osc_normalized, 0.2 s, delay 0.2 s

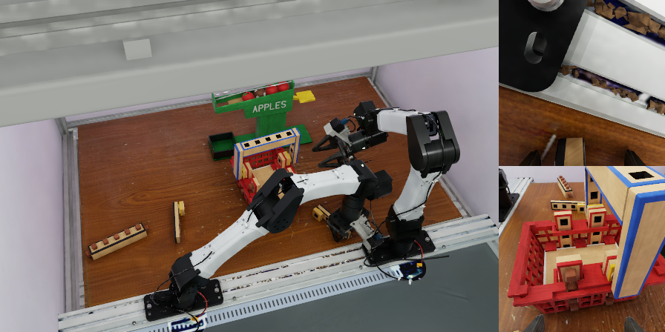R 267 -154 153, 7 93 -35, 100 -8 0, 60. L 82 -175 14, -2 3 -100, -41 91 4, 57. Camera -598 311 1164, 65 -19 -74, -27 -96 1

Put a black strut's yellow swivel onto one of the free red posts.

[0.000, 0.000, 0.000, 0.000, 0.000, 0.000, -0.33, 0.001, 0.003, 0.000, -0.003, -0.003, -0.008, -0.24]
